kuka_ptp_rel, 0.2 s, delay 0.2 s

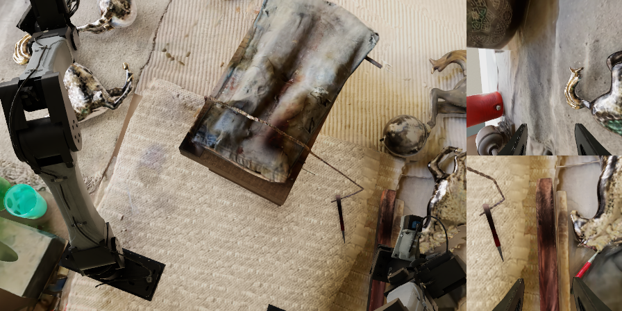R joints -39 86 24 -7 -21 -42, 234 -329 115, 49 8 -87, 13 -99 -2, 52. L joints 32 127 87 -4 -28 51, 435 590 196, 28 74 -61, 2 -65 -76, 49. Camera 24 -43 1229, 25 9 -96, 35 -94 0

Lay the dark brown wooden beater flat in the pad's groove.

R: PTP_REL {A1 -0.48, A2 1.80, A3 -0.82, A4 2.35, A5 -0.26, A6 -0.61}
R: GRIP(52.1)
L: GRIP(50.4)
